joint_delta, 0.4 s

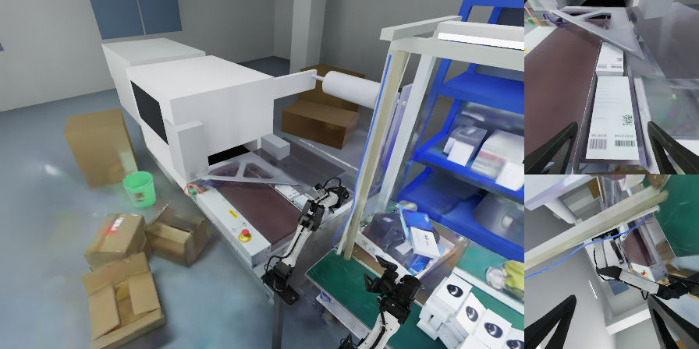R joints 3 40 39 -17 -58 99, 210 -75 293, 45 88 -16, -43 6 -90, 94. L joints 8 137 124 -59 -57 -69, 491 444 138, 4 86 -52, 100 -5 0, 93. Camera -572 -286 1244, 53 61 -59, 75 -66 0

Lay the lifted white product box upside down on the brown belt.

L494487492488521500499
